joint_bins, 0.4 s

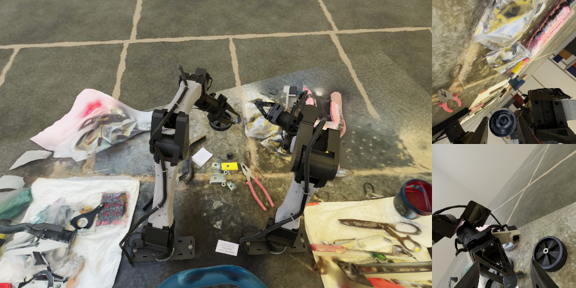R joints -20 108 45 63 -66 53, 435 -173 200, 69 73 1, 45 -41 -79, 50. L joints -15 136 121 -69 58 -44, 424 -84 143, -17 -82 -54, 50 -54 67, 28. Camera -175 20 897, 54 -3 -84, -6 -100 0

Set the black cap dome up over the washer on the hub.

137 134 130 137 137 131 140 128 135 134 150 145 70 58
